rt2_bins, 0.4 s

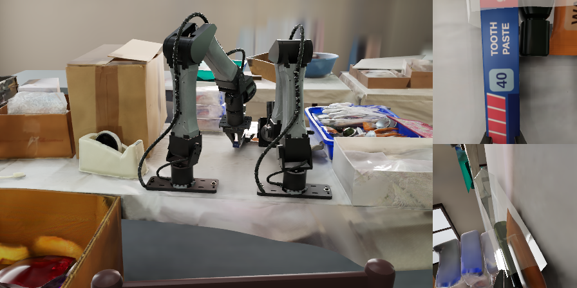R 373 -63 38, 90 28 -34, -36 3 -93, 1. L 291 21 32, 30 -4 -95, -14 -99 0, 18. Camera -990 -52 517, 93 10 -36, 11 -99 0

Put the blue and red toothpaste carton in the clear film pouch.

0 128 128 128 128 128 128 255 128 128 128 128 128 128 219
